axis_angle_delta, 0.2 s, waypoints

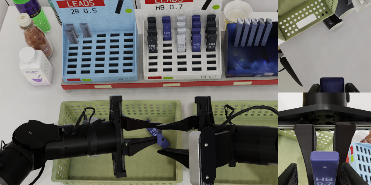R 210 34 277, 16 90 -42, 86 9 51, 34. L 235 58 236, 29 -90 -32, 85 9 51, 19. Camera -3 -3 879, 44 14 -89, 10 -99 -10

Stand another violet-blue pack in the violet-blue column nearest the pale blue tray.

right position: 0.6 0.4 -0.2; rotation: -0.49 -0.32 -0.81 0.9; gripper: 3.5
left position: 0.0 0.0 0.0; rotation: -0.01 0.85 -0.53 0.1; gripper: 1.2
